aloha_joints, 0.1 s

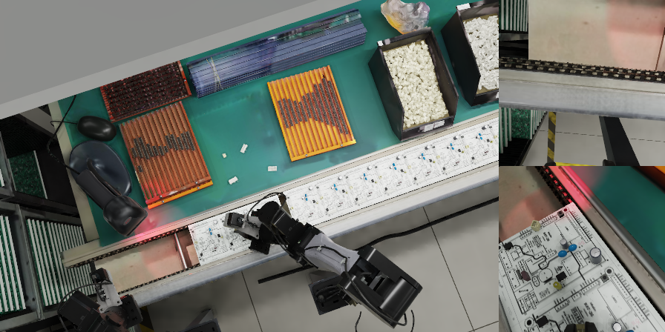R joints 32 85 22 17 -23 -15, 230 -1 34, 32 67 -67, 85 -52 -12, 7. L joints 36 58 42 -65 5 30, 142 320 104, 17 2 -99, 10 -100 0, 30. Camera 149 -5 1337, 18 -6 -98, -33 -94 0
[0.620, 1.005, 0.731, -1.137, 0.094, 0.527, 0.33, 0.555, 1.487, 0.377, 0.305, -0.406, -0.254, 0.08]

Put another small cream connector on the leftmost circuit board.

[0.620, 1.005, 0.731, -1.137, 0.094, 0.527, 0.33, 0.612, 1.562, 0.321, 0.631, -0.357, -0.243, 0.02]
